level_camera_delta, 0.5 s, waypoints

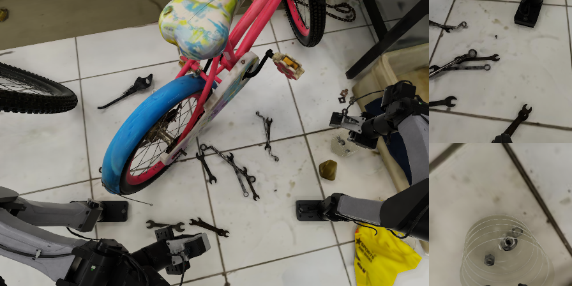R 465 772 193, -3 100 2, 38 -1 92, 20. L -37 631 -99, 73 63 27, 34 1 -94, 0. Camera 874, 1 98 21, 100 -1 0

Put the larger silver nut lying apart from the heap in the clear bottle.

R517529497498496495495 L500500500
